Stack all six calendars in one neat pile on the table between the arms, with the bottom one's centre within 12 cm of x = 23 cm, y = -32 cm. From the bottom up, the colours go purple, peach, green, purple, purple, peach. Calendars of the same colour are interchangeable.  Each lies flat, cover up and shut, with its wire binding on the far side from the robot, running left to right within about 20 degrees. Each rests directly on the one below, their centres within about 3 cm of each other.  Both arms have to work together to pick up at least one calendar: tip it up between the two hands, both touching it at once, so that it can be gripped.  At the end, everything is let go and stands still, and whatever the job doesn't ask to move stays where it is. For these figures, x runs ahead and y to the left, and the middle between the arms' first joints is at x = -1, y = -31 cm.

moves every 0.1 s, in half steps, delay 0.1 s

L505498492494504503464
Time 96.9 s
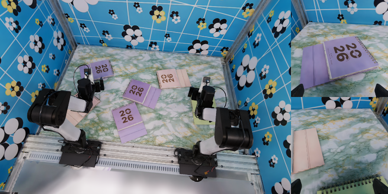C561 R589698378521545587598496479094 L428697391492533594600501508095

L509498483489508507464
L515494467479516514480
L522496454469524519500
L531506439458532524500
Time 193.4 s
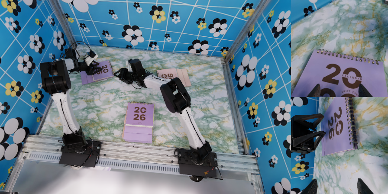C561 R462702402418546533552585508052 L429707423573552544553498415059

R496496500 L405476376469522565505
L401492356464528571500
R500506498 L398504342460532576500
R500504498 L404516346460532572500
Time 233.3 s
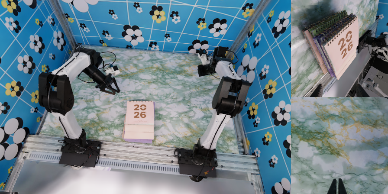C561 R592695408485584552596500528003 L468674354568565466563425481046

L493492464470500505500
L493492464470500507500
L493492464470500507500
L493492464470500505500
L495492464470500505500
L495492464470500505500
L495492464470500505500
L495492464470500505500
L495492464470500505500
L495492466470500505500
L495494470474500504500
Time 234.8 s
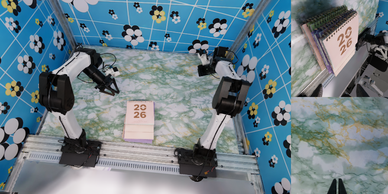C561 R592695408485584552596500528003 L468673352567564462564424485046

L498498480482500504500
L496498480482500504500
L496498480482500504500
L496498480482500504500
R500500502500500500540 L496498480482500504500
R500500500500500500540 L498498480482500504500
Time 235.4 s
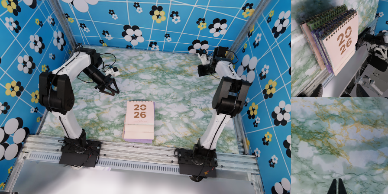C561 R592695408485584552596500528012 L468673352567564462564424485046

R500500502500500500528 L498498482484500501500
R500500502500500500508 L499496484488500501500
L499494484490500501500
L499494484490500501500
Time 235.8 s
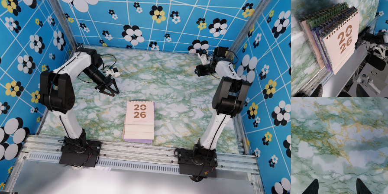C561 R592695408485584552596500528049 L467674351567563460564424487046

L499494484490500501500
L499494484490500501500
L499494484490498501500
L499494484490498501500
L499494484490500501500
L499494484490500501500
L499494484490498501500
L499494484490498501500
L499494484490500501500
L499494484490498501500
L499494484490498501500
L499494484490498501500
L499494484490498501500
L499494484490498501500
L499494484490500501500
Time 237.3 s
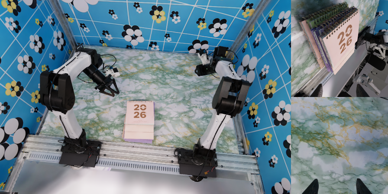C561 R592695409485584552596500528050 L467674351567563460564424487046

L499494484490500501500
L499494484490500501500
L499494486490498501500
L499494486490498501500
L499494484490500501500
L499494486490500501500
L499494484490500501500
L499494484490498501500
L499494484490498501500
L499494486490500501500
L499494486490500501500
L499492486490498501500
L499492486490500501500
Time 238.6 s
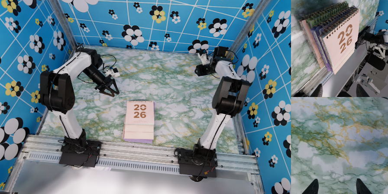C561 R592695409485584552596500528050 L467674351566563460564424488046

L499492486490500501500
L499492486490500501500
L499492486490498501500
L499492486490500501500
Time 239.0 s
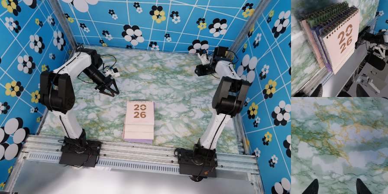C561 R592695409485584552596500528050 L467674351566563460564424488046

L499492486490500501500
L499492486490500501500
L499492486490498501500
L499492486492500501500
